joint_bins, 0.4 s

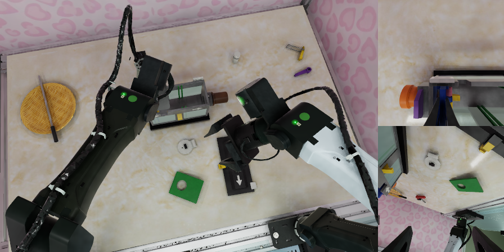R joints 25 85 66 -51 -32 97, 253 -90 166, 2 61 -79, -91 -31 -26, 75. L joints -34 120 102 -45 -16 -29, 446 52 129, 50 -2 -87, -3 -100 0, 7. Camera 156 3 767, 27 -6 -96, -21 -98 0

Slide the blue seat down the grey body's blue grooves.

128 128 128 128 128 128 200 128 128 128 128 128 128 0
